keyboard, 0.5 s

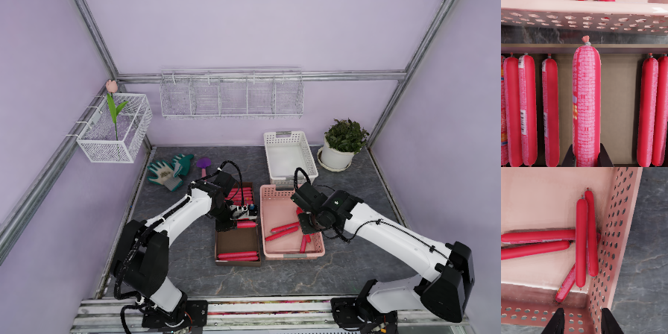R 205 723 351, 5 94 34, 97 -12 20, 30. L -59 783 371, 33 94 1, 7 -1 -100, 16. Camera 870, 0 77 64, 100 0 0

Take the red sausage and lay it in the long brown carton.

R> a8 f42 w49 k4 e1 l1 z3 L> d1 f34 w15 e1 l1 x6
